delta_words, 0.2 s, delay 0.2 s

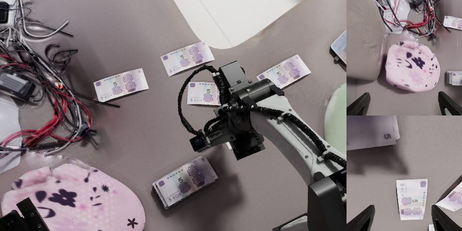R 146 883 262, 0 100 2, -38 -2 92, 80. L -269 646 42, -22 88 42, 86 -2 50, 94. Camera 950, 0 94 33, 100 0 0

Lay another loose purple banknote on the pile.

R right 42 down 36 away 44 tipaway 1 ccw 3 open 1 L right 0 open 1
